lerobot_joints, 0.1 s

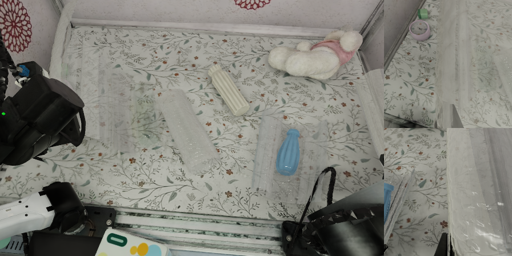R joints -66 56 37 -53 -39 -56, 173 -431 133, 68 4 -73, -2 -100 -7, 4. L joints -46 39 57 -84 -36 -57, 151 290 242, 67 17 -73, 30 -95 5, 5. Camera -121 3 692, 52 4 -85, 8 -100 0
{"right_j1.pos": -66.0, "right_j2.pos": 56.3, "right_j3.pos": 36.7, "right_j4.pos": -53.1, "right_j5.pos": -38.8, "right_j6.pos": -56.1, "right_grip.pos": 4, "left_j1.pos": -46.3, "left_j2.pos": 39.1, "left_j3.pos": 57.0, "left_j4.pos": -83.7, "left_j5.pos": -36.2, "left_j6.pos": -57.1, "left_grip.pos": 5}

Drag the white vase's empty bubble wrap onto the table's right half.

{"right_j1.pos": -66.3, "right_j2.pos": 62.4, "right_j3.pos": 28.8, "right_j4.pos": -45.9, "right_j5.pos": -44.4, "right_j6.pos": -55.7, "right_grip.pos": 0, "left_j1.pos": -46.3, "left_j2.pos": 39.1, "left_j3.pos": 57.0, "left_j4.pos": -83.7, "left_j5.pos": -36.2, "left_j6.pos": -57.1, "left_grip.pos": 0}
